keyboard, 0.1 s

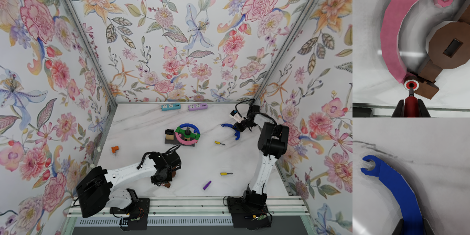R 430 874 626, -33 87 37, 75 0 66, 18. L -69 832 239, 1 100 0, 100 -1 10, 13. Camera 892, 0 77 63, 100 0 0

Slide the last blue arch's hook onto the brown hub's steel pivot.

R> x18 L> x13
